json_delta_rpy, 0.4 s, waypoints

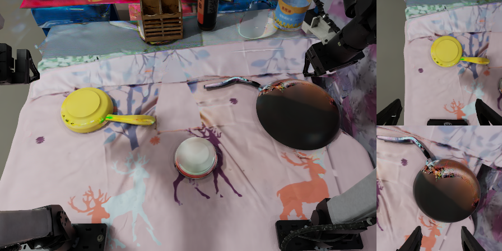R 350 -308 225, 26 7 -96, 35 -94 3, 50. L 271 357 310, 43 1 -90, 3 -100 0, 93. Camera -78 9 722, 49 -1 -87, -2 -100 0

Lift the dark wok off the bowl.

{"right": {"position": {"x": 84.5, "y": 57.0, "z": -114.3}, "rotation": {"roll": -4.6, "pitch": 11.2, "yaw": 27.8}, "grip": 0.53}}
